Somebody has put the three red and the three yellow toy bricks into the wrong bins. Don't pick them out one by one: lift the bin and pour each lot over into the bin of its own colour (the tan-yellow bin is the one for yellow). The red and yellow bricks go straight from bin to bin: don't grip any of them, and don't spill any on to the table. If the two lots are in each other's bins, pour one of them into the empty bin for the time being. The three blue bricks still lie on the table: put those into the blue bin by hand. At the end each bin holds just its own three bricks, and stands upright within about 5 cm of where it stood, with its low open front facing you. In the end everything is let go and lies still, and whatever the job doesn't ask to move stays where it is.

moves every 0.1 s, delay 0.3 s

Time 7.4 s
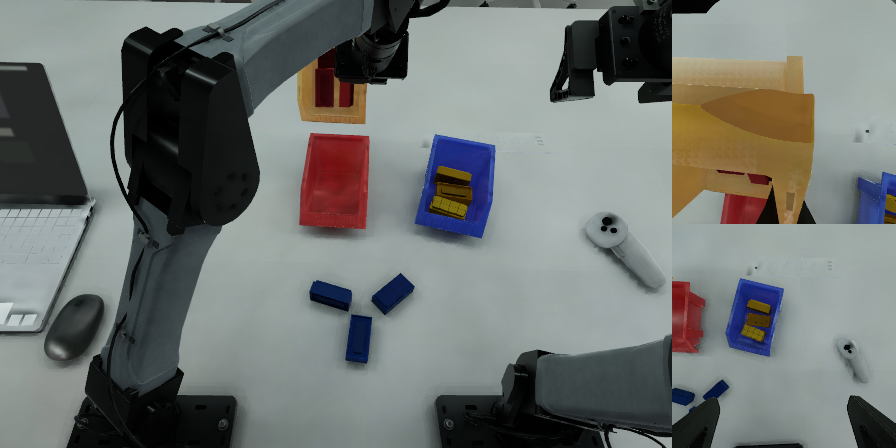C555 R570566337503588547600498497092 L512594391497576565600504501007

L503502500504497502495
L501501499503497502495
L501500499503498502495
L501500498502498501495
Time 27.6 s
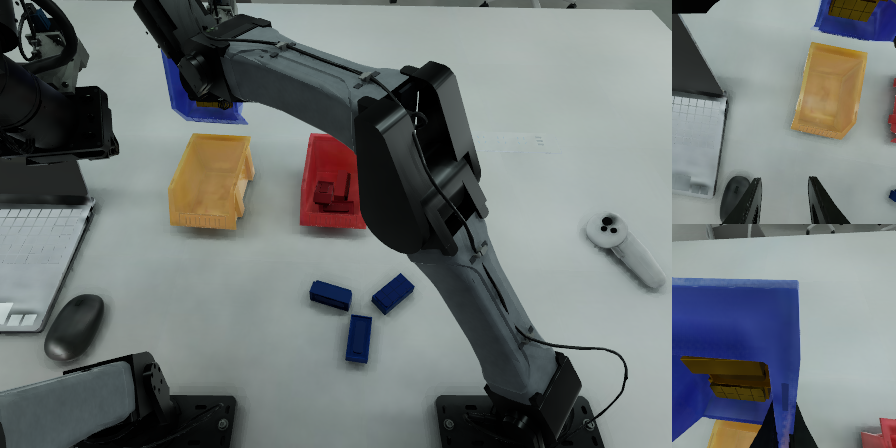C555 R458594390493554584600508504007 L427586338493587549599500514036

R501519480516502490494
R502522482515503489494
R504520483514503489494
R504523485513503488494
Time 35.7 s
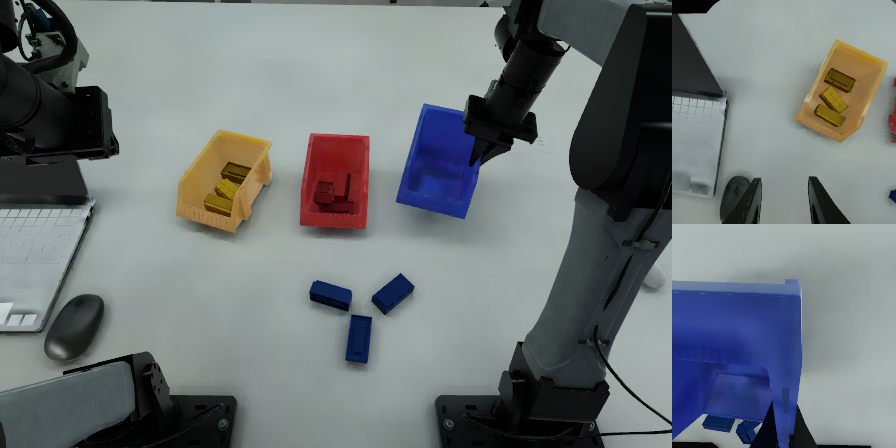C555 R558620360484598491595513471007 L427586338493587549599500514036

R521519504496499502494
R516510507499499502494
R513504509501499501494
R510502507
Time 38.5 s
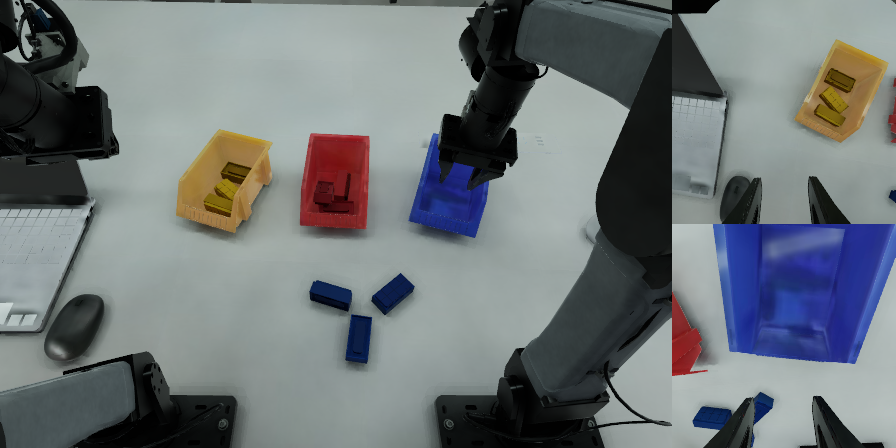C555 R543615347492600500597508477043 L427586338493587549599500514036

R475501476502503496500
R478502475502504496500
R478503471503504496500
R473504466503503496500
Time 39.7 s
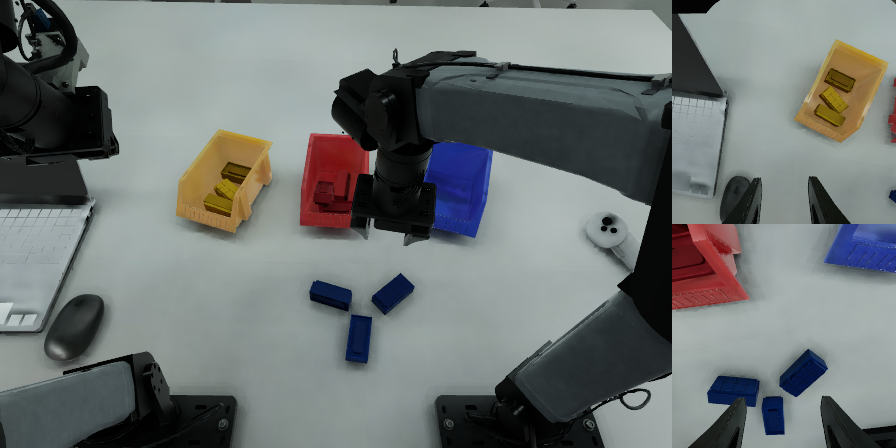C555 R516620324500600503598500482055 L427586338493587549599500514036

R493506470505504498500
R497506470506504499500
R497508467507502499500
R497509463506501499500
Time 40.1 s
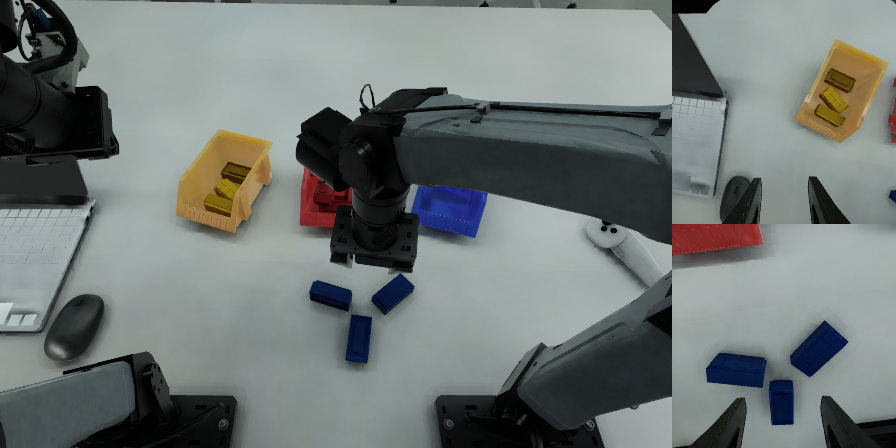C555 R510623313503600506599498484055 L427586338493587549599500514036

R499513468506502499500
R502515475506503500500
R505515480505503500500
R506512484505503499500
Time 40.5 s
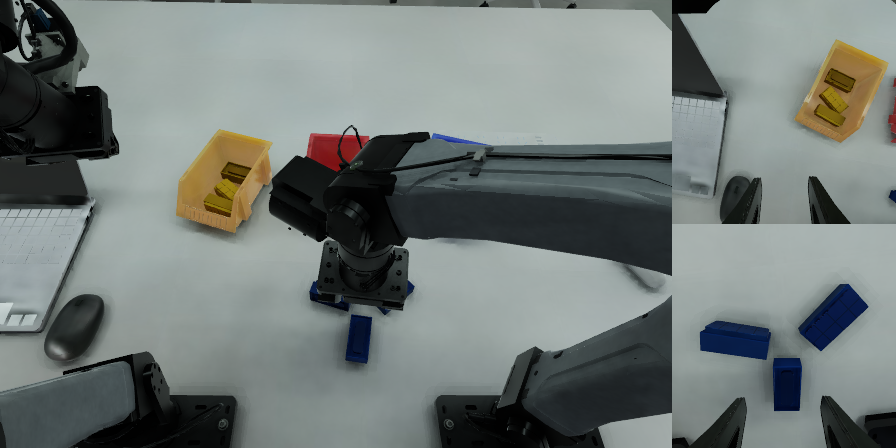C555 R507625303503599511599499487055 L427586338493587549599500514036

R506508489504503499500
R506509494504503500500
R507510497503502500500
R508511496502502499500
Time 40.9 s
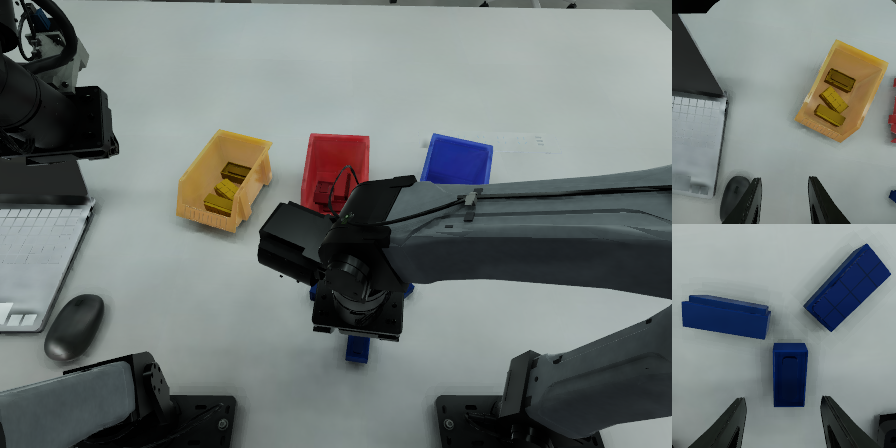C555 R506629297503599513599499487055 L427586338493587549599500514036

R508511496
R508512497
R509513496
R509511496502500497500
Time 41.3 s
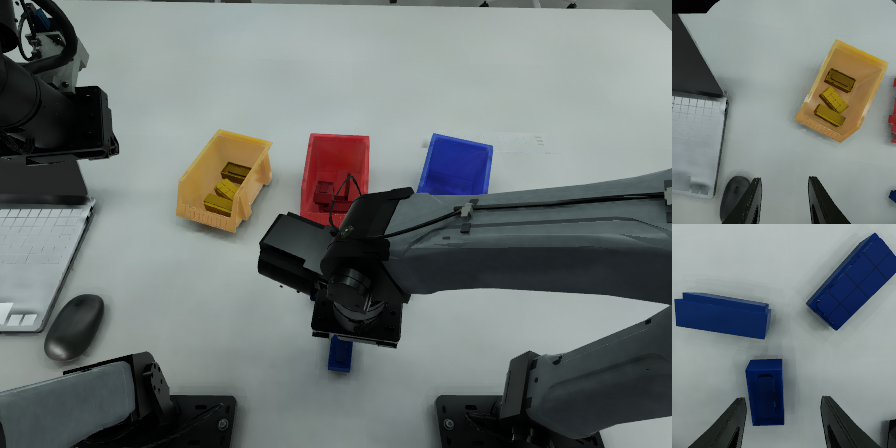C555 R506632297501599514599501485055 L427586338493587549599500514036

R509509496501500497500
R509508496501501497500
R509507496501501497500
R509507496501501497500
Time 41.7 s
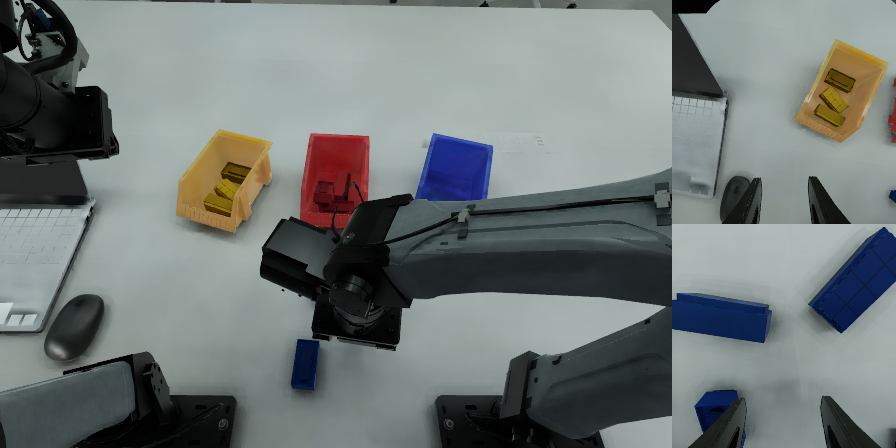C555 R506633297501599515599501485055 L427586338493587549599500514036

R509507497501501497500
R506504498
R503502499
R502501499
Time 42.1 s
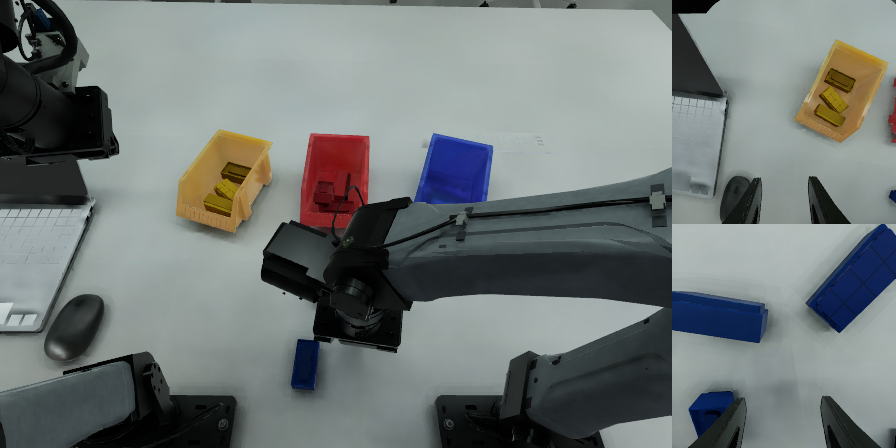C555 R507634296503599515599500485055 L427586338493587549599500514036

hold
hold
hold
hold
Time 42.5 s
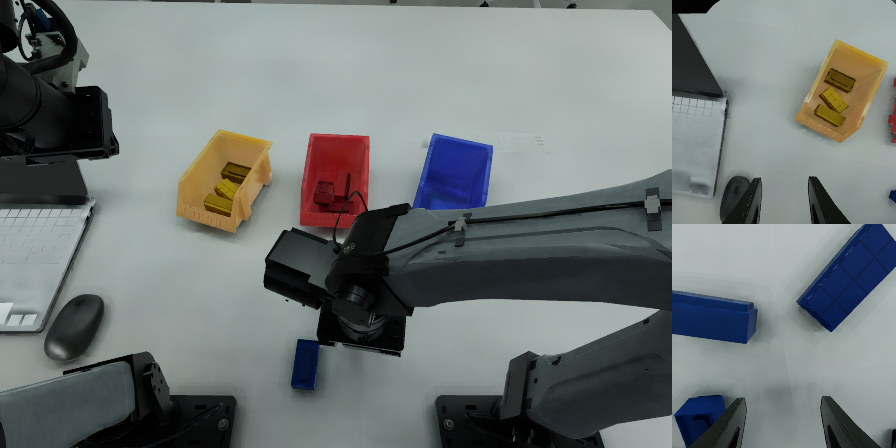C555 R508635296504599515599498484055 L427586338493587549599500514036

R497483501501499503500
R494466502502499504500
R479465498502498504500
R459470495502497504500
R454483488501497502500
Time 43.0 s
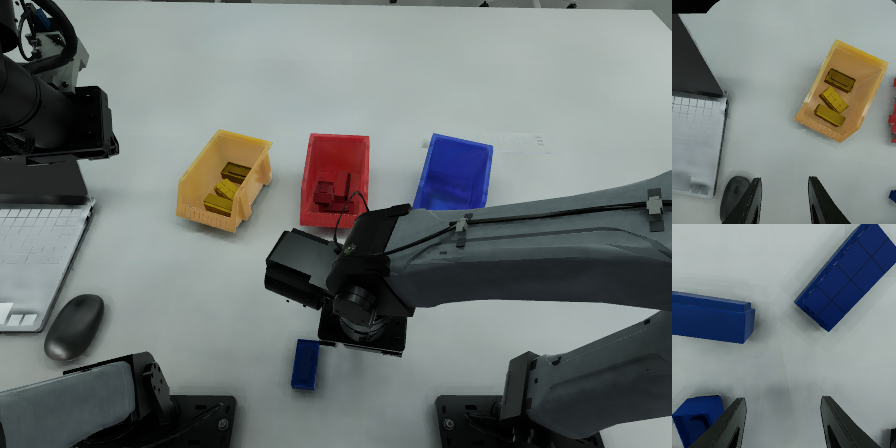C555 R510633295506599515599496484055 L427586338493587549599500514036

R459493485500498500500
R465495486
R476494493
R483500496500501502500
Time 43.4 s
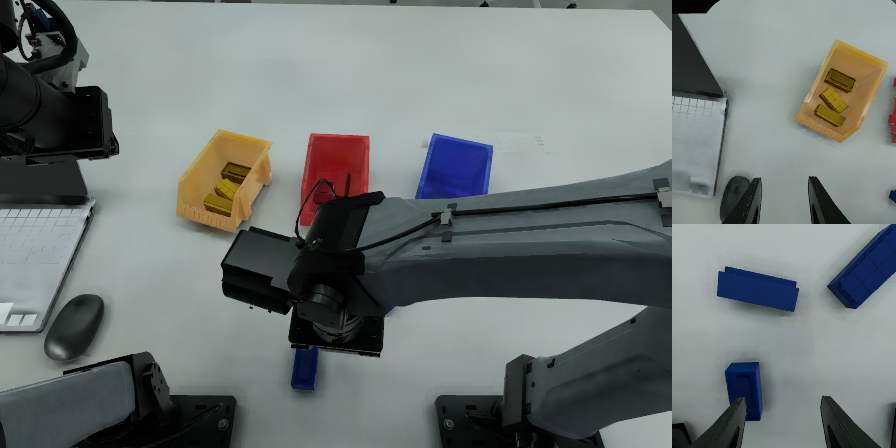C555 R497627292503599517600499491055 L427586338493587549599500514036

R486506496
R486509495
R488510496
R492506498
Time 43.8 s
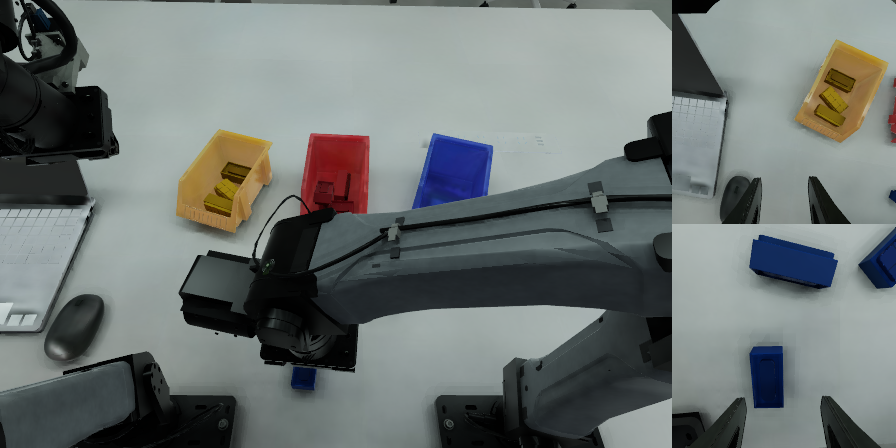C555 R492628289502599517600499491055 L427586338493587549599500514036

R495506499
R497507500
R498509500
R501511500
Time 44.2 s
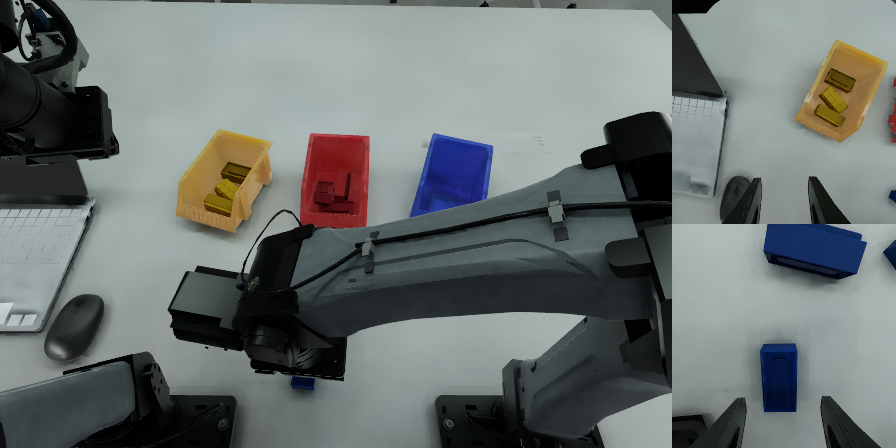C555 R489631288501599517600500491055 L427586338493587549599500514036

R502512499
R502510499
R502507499
R502505500
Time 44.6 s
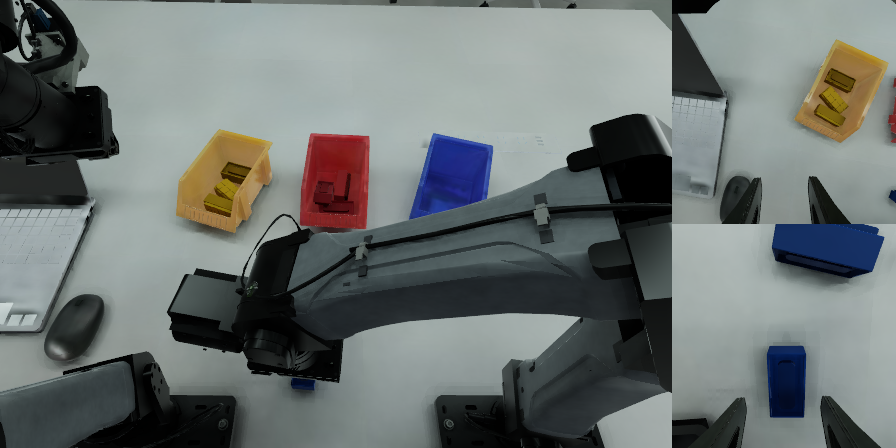C555 R488633288500599517600502490055 L427586338493587549599500514036

R502504500
R502504500
R501503500
R501502500
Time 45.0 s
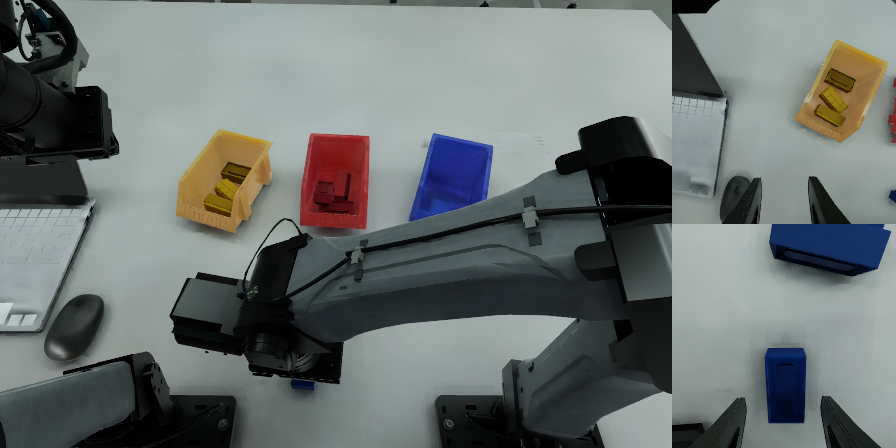C555 R488634288501599517600501490055 L427586338493587549599500514036

hold
hold
hold
R500509501500498499500
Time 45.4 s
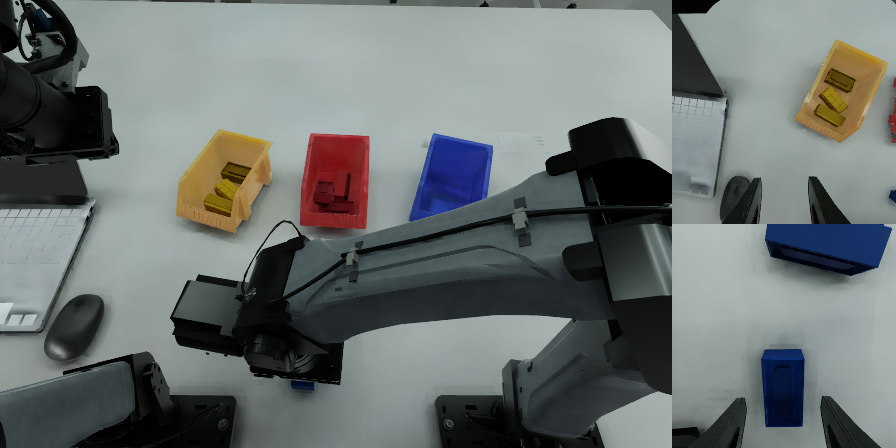C555 R489635288502599517600500490055 L427586338493587549599500514036

R499518502500497499500
R501521501500497498500
R503520501
R501511501500499499460
R501504501500499499460
R500500501500499500466
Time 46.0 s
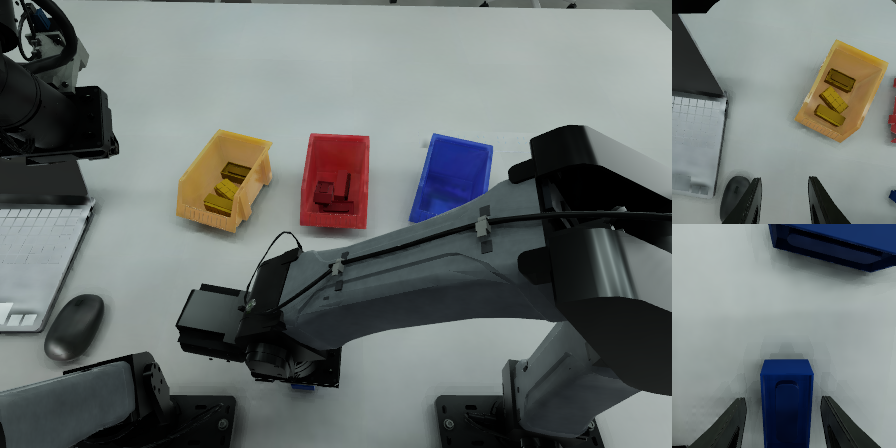C555 R488641288502599517600500492055 L427586338493587549599500514036

R500500501500499500470
R500500501500499500470
R500500501500499500470
R499485502500500501490
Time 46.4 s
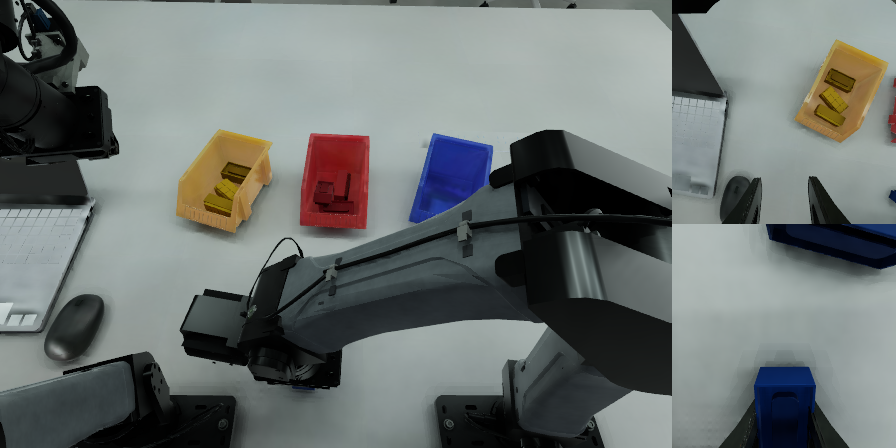C555 R488642288502599517600499492031 L427586338493587549599500514036

R498469504500500502490
R503459509500497502490
R499451515501493507490
R503448522501489507490
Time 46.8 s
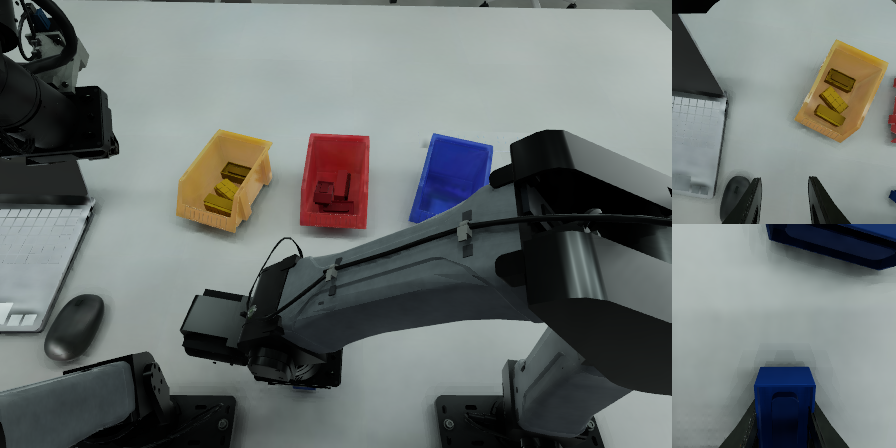C555 R492642287507598516600494493031 L427586338493587549599500514036

R508449526501485506490
R501461520501488506490
R494474511501491506490
R492484503501494505490
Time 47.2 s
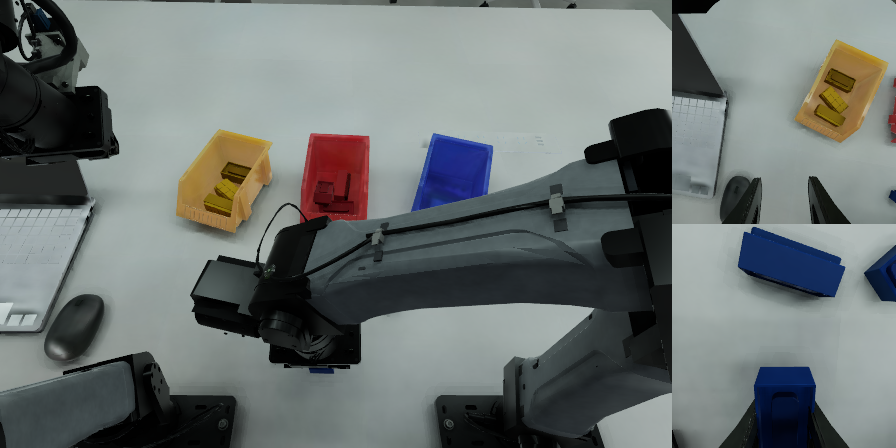C555 R496629293506599516600494500031 L427586338493587549599500514036

R493486502500497505490
R493486502500499505490
R494486502500500505490
R493487502500501505490
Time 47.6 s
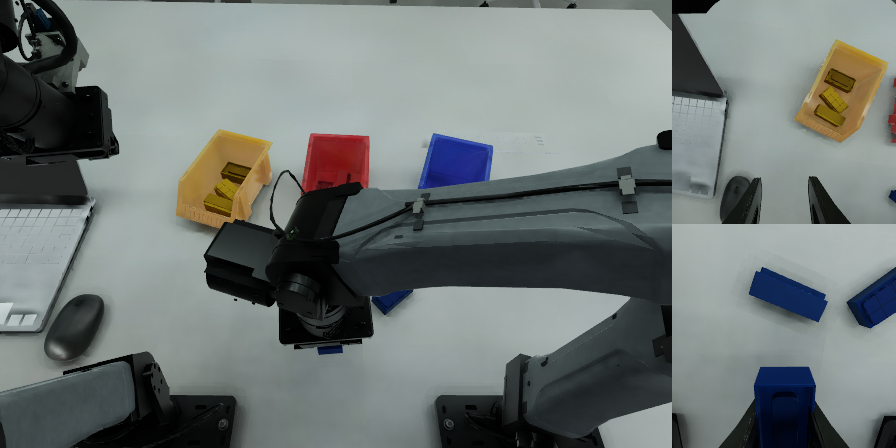C555 R497626295503599517600495508031 L427586338493587549599500514036

R495491501500501503490
R497496500
hold
hold
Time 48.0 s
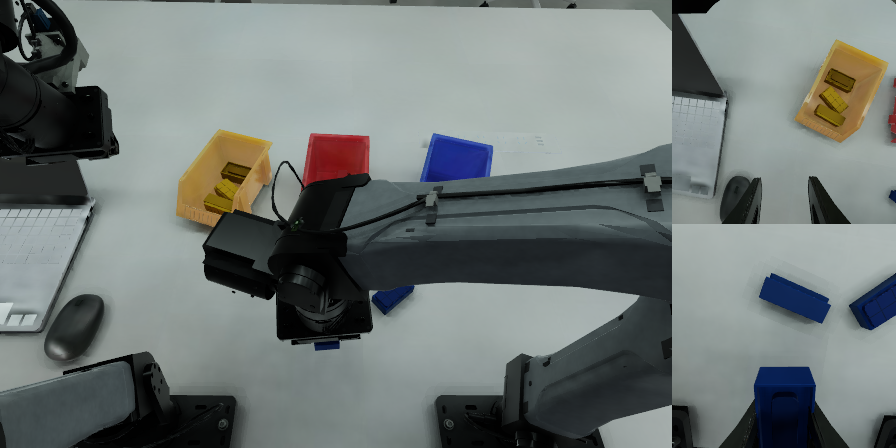C555 R495623296500599517600499508031 L427586338493587549599500514036

hold
R501497510500496500490
R503494519500491500490
R505493531499485499490
R507494536498479497490
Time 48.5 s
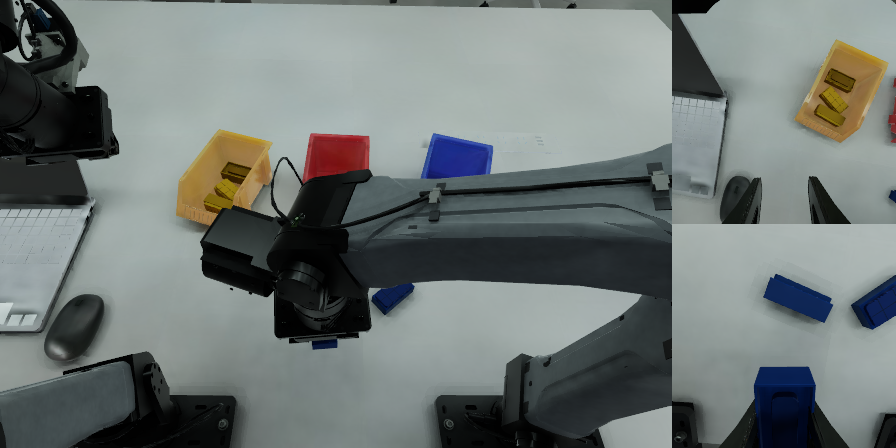C555 R495622296499599517600500508031 L427586338493587549599500514036

R505496528498480497490
R507498527498477497490
R509500528497476496490
R510499528497478496490
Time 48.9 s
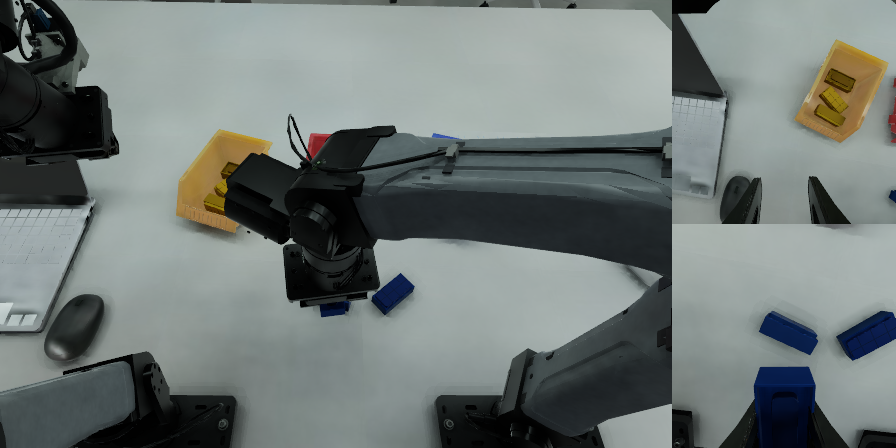C555 R497619308497599516598500518031 L427586338493587549599500514036

R511499528498476497490
R514500529498475498490
R514501527498477498490
R517502527498476497490
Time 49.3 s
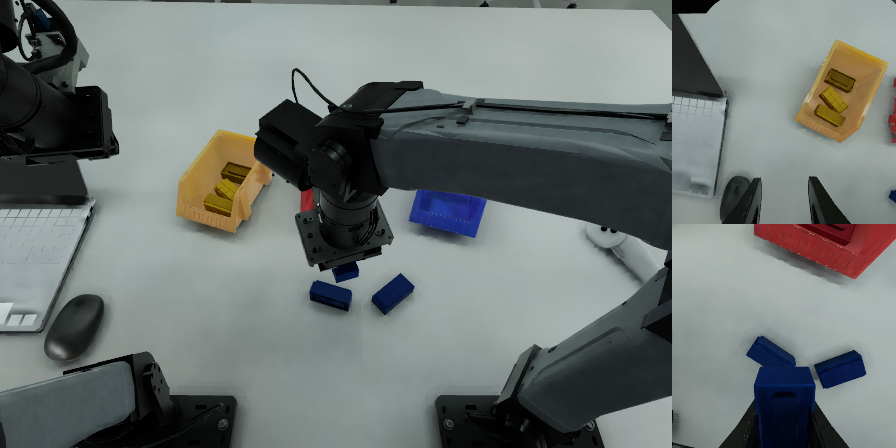C555 R501616318495599514594500535031 L427586338493587549599500514036

R519503527498475497490
R519503525498476498490
R521504524498475498490
R523505523498475498490
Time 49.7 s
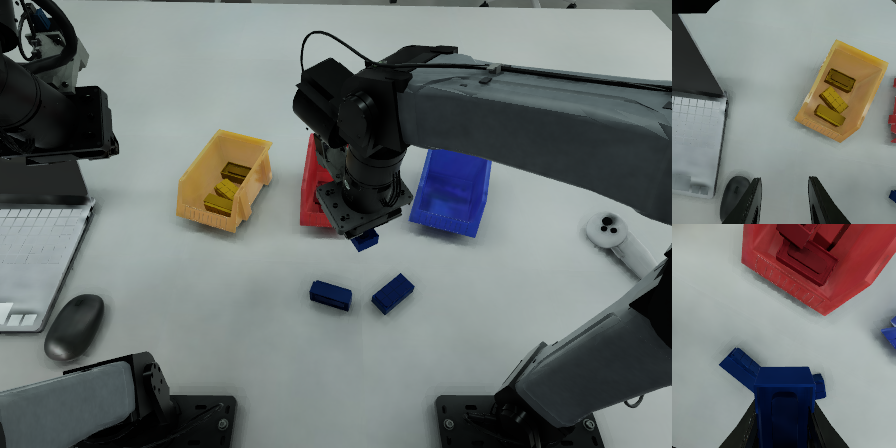C555 R508614329493599514586499551031 L427586338493587549599500514036

R522506521498476499490
R524507520498476499490
R526508520497475499490
R526509519497476499490
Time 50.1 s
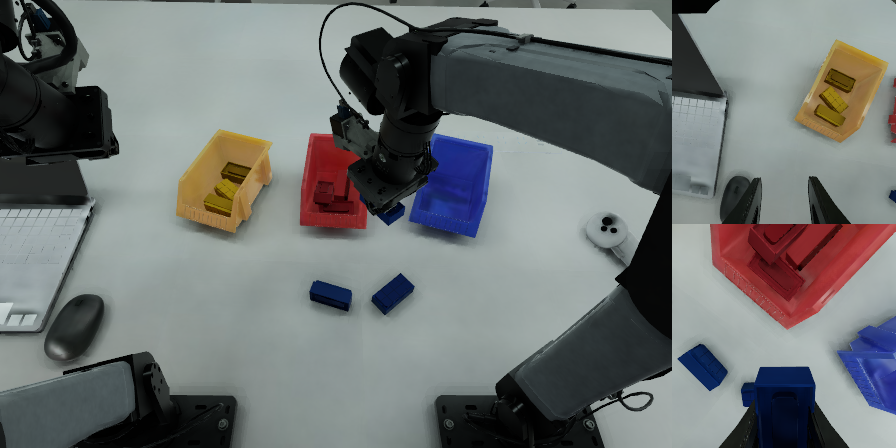C555 R518613338492599513575497566031 L427586338493587549599500514036

R527510517498476500490
R529511515498475501490
R528511513498476501490
R529513513498476502490
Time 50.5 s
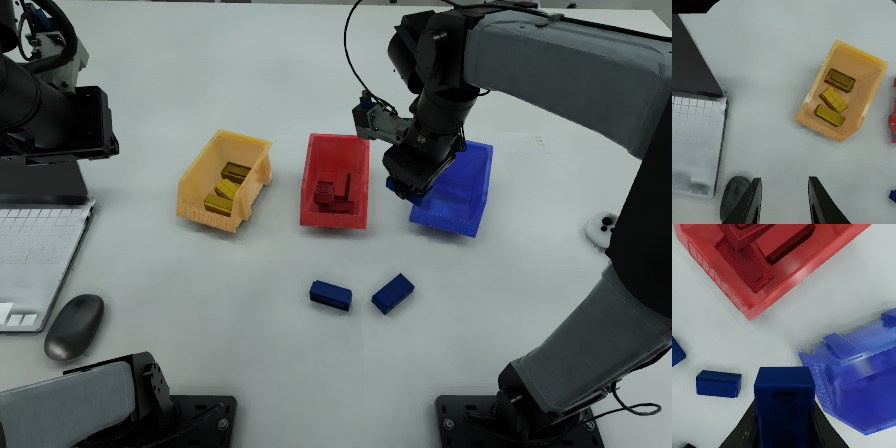C555 R529613345491599511562497578031 L427586338493587549599500514036

R529514512498476502490
R525514510498478502490
R517523512498482502490
R512532516499485502490
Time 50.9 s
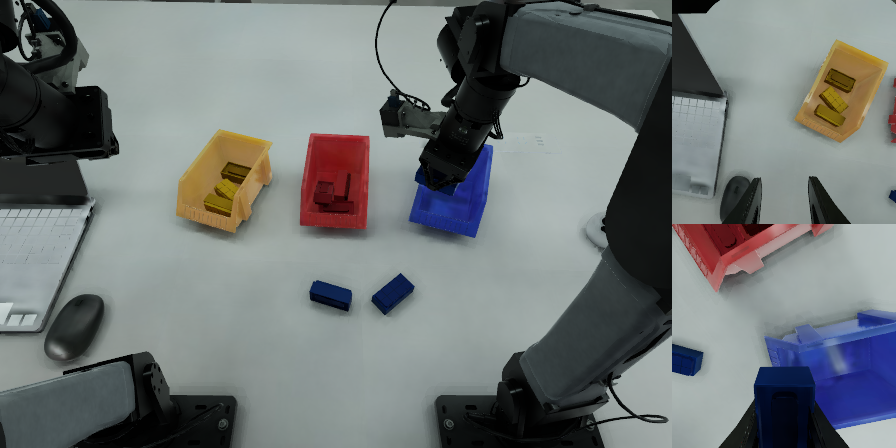C555 R541615350489599510547497588031 L427586338493587549599500514036

R507532515499489503490
R504538510497492502490
R501544507496494503490
R499541501494496502490
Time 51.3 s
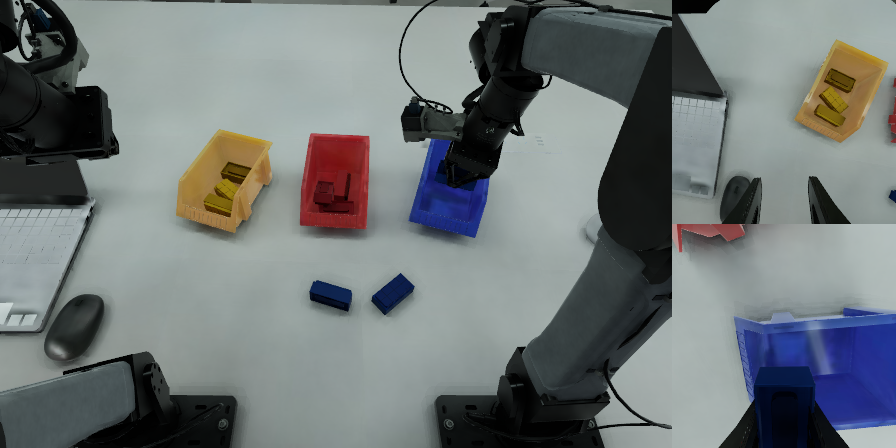C555 R548620355488599509536496593031 L427586338493587549599500514036

R499546492492497502490
R498547491493498502490
R497549489493498502490
R497549486492499502490
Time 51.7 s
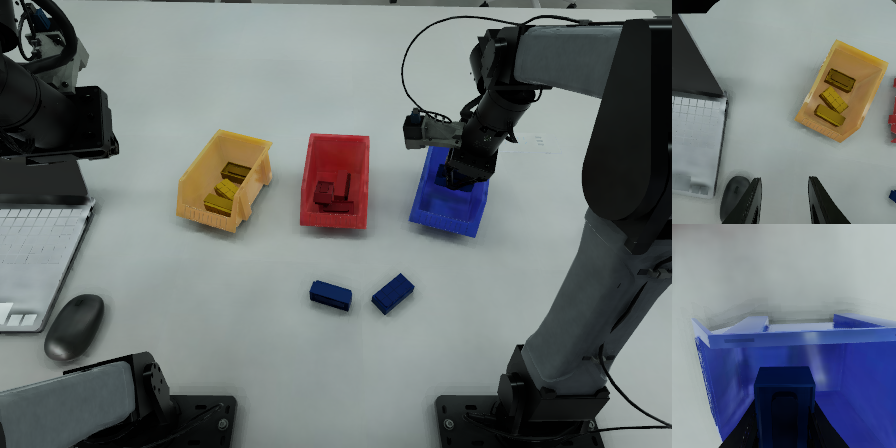C555 R550628360487599511532494595031 L427586338493587549599500514036

R497537485493499502490
R497526485494499502490
R497519487494499502514
R497517488495499502514
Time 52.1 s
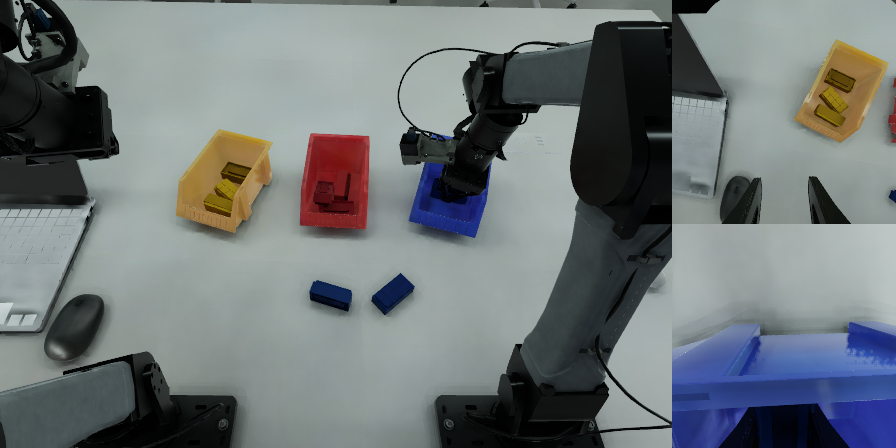C555 R550638360487599510532495595031 L427586338493587549599500514036

R497517488495499502512
R497517488495499502500
R497514490495499502500
R498510493497499502500
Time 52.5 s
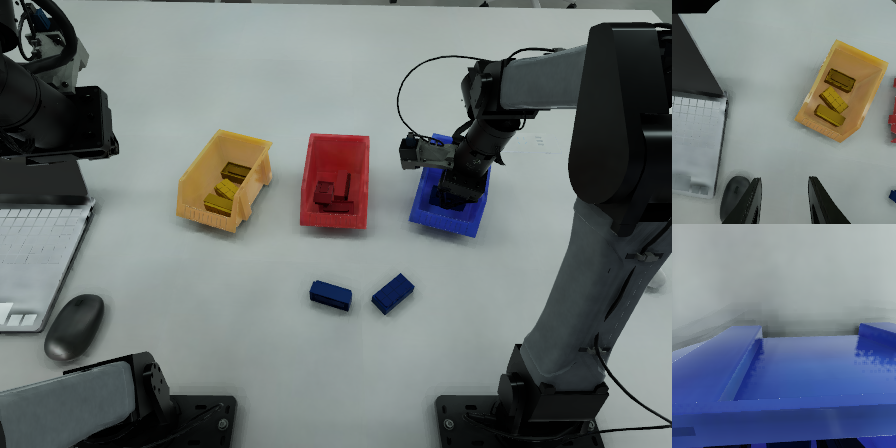C555 R550639359487599509532495595043 L427586338493587549599500514036

R497495502
R496485508
R497467509501500500500
R498450512507500500500
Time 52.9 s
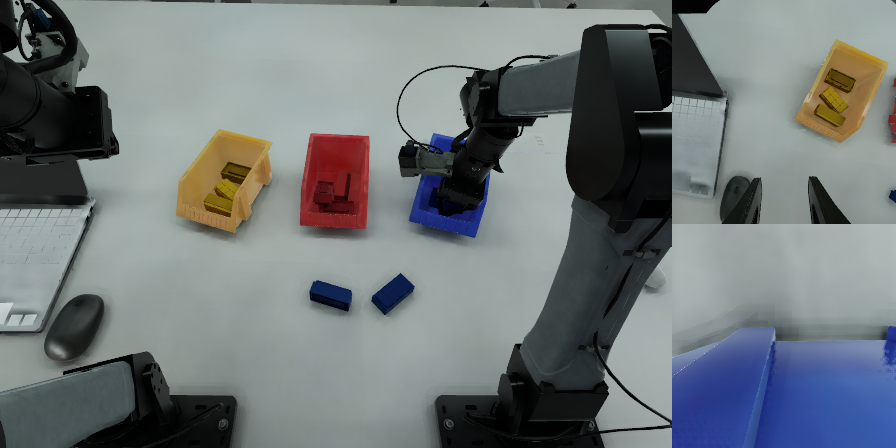C555 R549642358485599506531499595043 L427586338493587549599500514036

R491438500508500500500
R483427489509499500500
R477436485510493500500
R472451482510487500500
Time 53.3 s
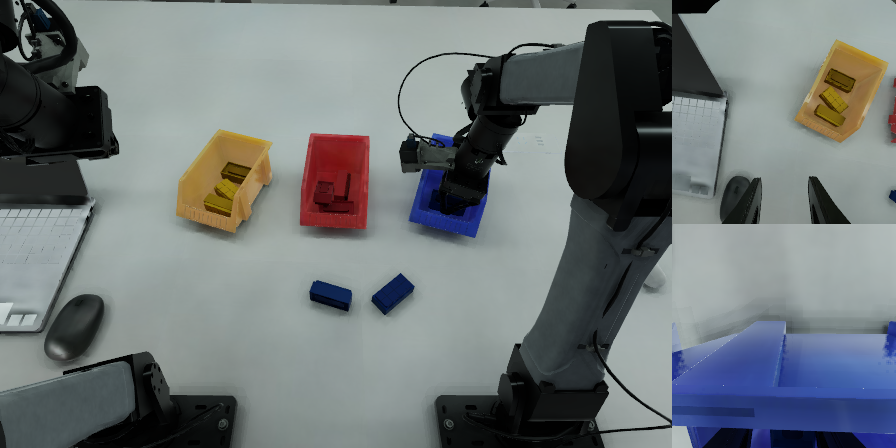C555 R549635354485599499531505595043 L427586338493587549599500514036

R477469483507487500500
R475480481506483500505
R472485481507479500505
R469486478508475500506
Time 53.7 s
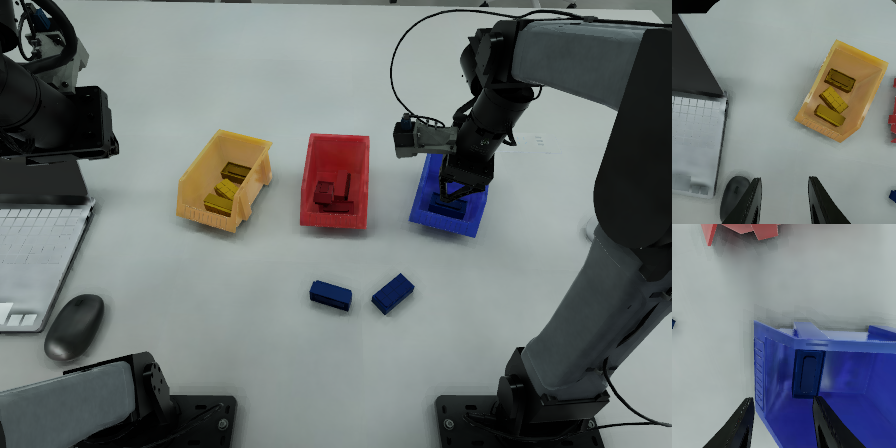C555 R542620349484599505522499597043 L427586338493587549599500514036

R469487478508474500500
R472490476507473500505
R473494473506473500500
R476498469504473500500
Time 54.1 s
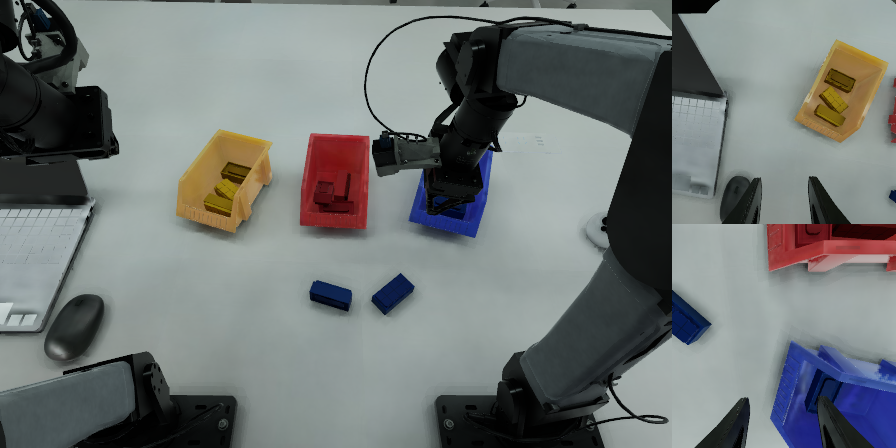C555 R534619341484599504500496600051 L427586338493587549599500514036

R477500468504473500500
R481503466502473500500
R483505465501473500500
R488506465500474500500
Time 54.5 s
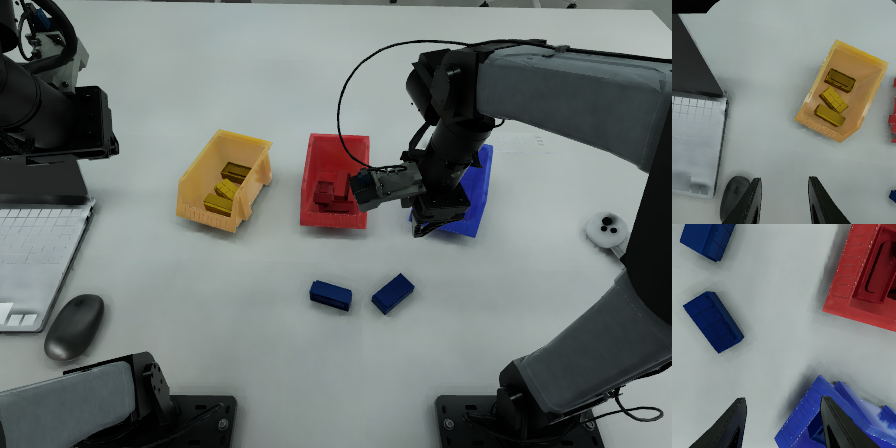C555 R527622331484599499472496596054 L427586338493587549599500514036

R491505467500476500500
R493501478501483501500
R495503485502487501500
R496506488502490501500
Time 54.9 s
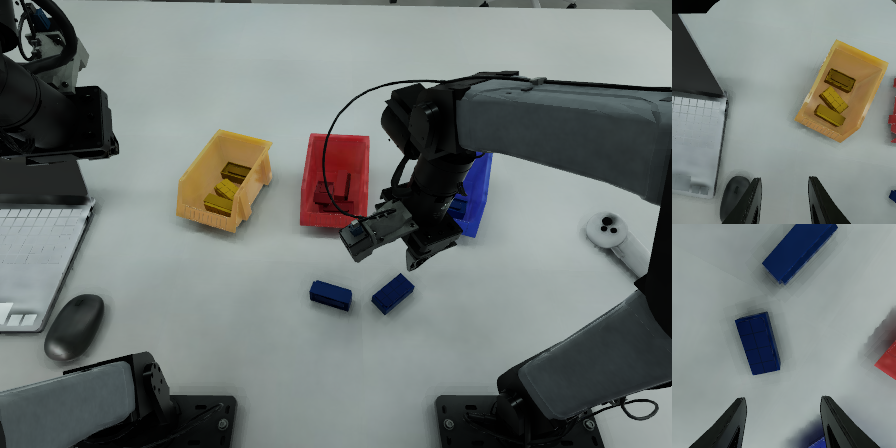C555 R523626319486599490448501586054 L427586338493587549599500514036

R496507488501491501500
R496504491502492501500
R496504495502494501500
R496504498503496501500
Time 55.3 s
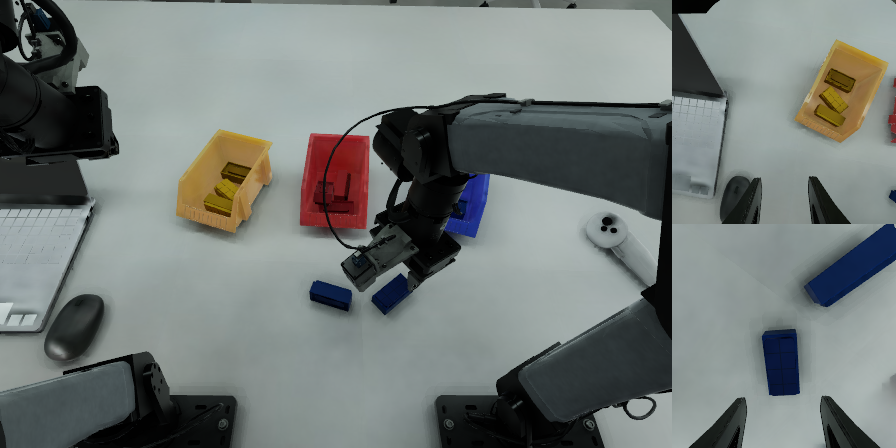C555 R523630314488598487440503580054 L427586338493587549599500514036

R497504499502497501500
R497504498
R497505498
R497506498
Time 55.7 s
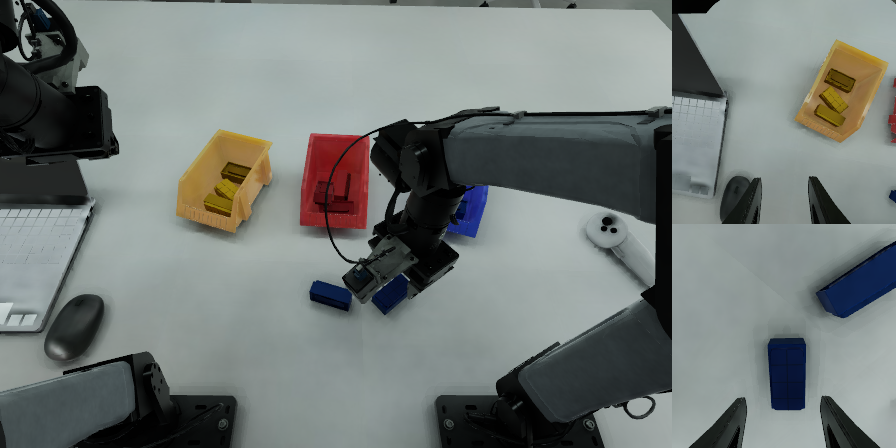C555 R523633313487598487437502578054 L427586338493587549599500514036

R498504498
R498501498
R497499498
R497499499
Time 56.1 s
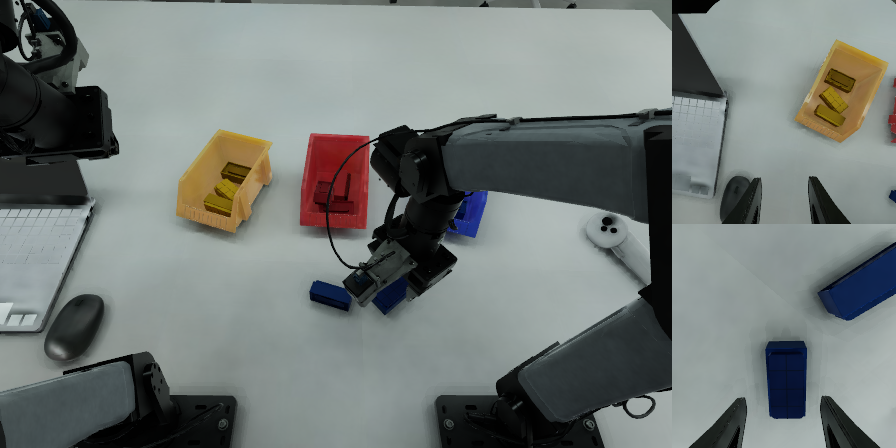C555 R523635313487598488437502577054 L427586338493587549599500514036

R497499499
R498499499
R499499499
hold
hold
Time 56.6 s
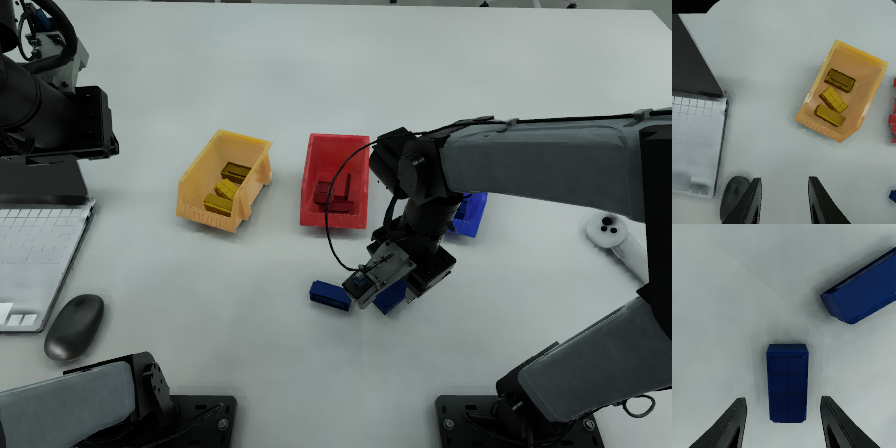C555 R522635313487598488436502577054 L427586338493587549599500514036

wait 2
R498507501501502500500
R496516501501503500500
R498520499499503499500
R501521497497503498500
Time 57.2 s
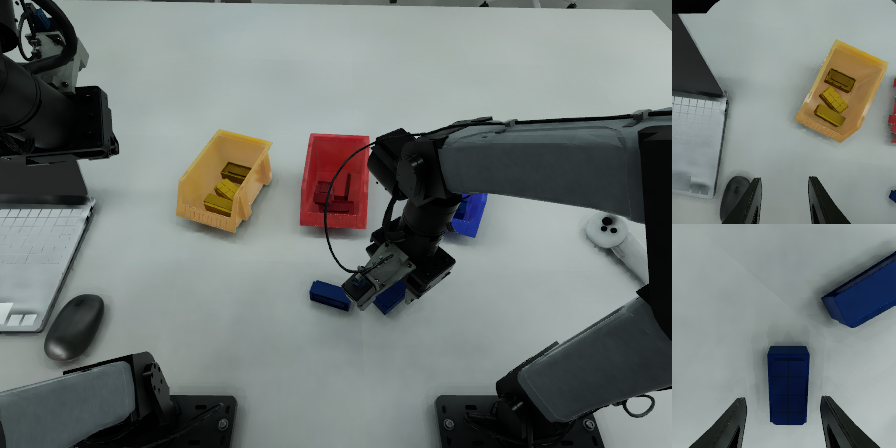C555 R522636313487598489435500576054 L427586338493587549599500514036

R502515497497503498460
R502508497498502498460
R501503498499502498467
R501503498499502498470
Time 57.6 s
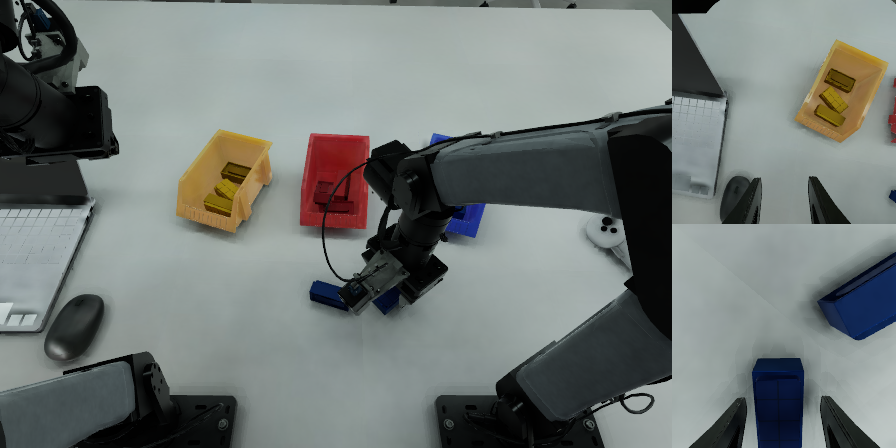C555 R521641313486599489436500577033 L427586338493587549599500514036

R501503498499502498470
R502504499499502498470
R502490501500501499490
R501476503
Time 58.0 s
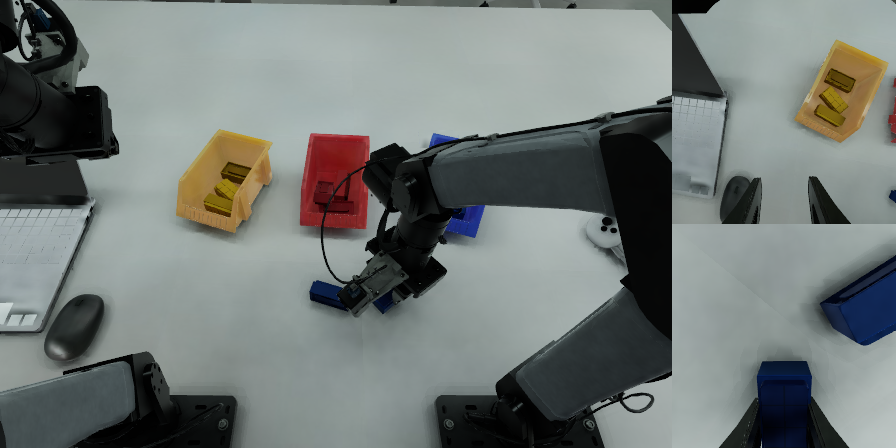C555 R521641313486599489436499577031 L427586338493587549599500514036

R503465508502502500490
R501456520506504503490
R504452527508508503490
R508452530508511502490
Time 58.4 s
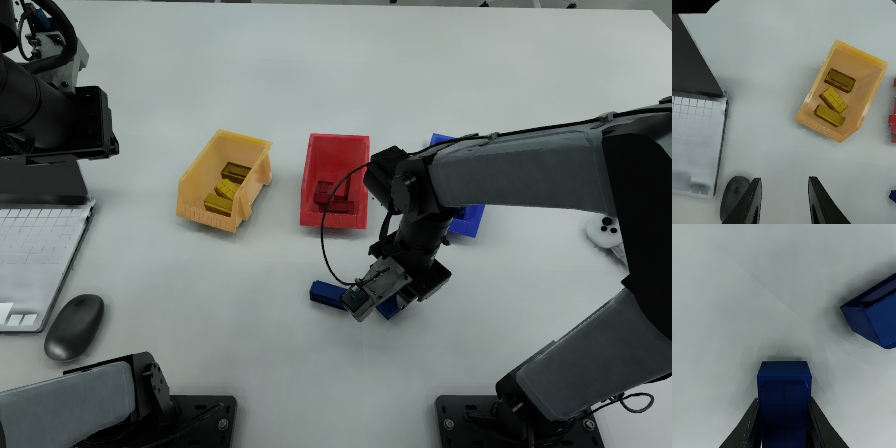C555 R522638310489598484437505577031 L427586338493587549599500514036

R506464526507509502490
R503477519506506502490
R503487511504504501490
R502489509504503500490
